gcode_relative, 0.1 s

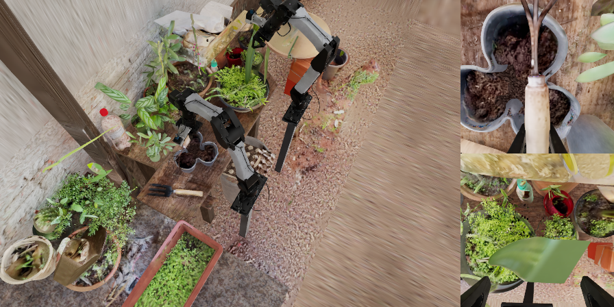R 273 -307 314, 47 3 -88, 2 -100 -2, 95. L 351 204 119, -2 21 -98, 100 6 0, 22. Camera -176 762 1361, 23 -41 -88, -87 -49 0

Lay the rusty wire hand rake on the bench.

T2 G91 G1 X-3.1 Y-3.3 Z0.4 A0.1 B0.0 C-3.1 S0.0
